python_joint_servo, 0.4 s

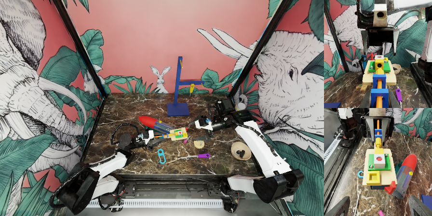R joints 14 76 78 -71 -58 -80, 217 -105 291, -3 86 -50, 97 14 20, 80. L joints -28 69 19 66 51 -1, 199 42 266, 14 -98 17, -97 -17 -19, 20. Camera -106 52 886, 62 0 -78, 0 -100 0
right.servo_j([0.252, 1.323, 1.357, -1.246, -1.013, -1.392])
right.gripper.move(0.080)
left.servo_j([-0.485, 1.205, 0.336, 1.145, 0.890, -0.015])
left.gripper.move(0.020)

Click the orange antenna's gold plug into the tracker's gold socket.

right.servo_j([0.253, 1.321, 1.356, -1.241, -1.039, -1.389])
left.servo_j([-0.486, 1.206, 0.337, 1.157, 0.900, -0.005])
left.gripper.move(0.000)
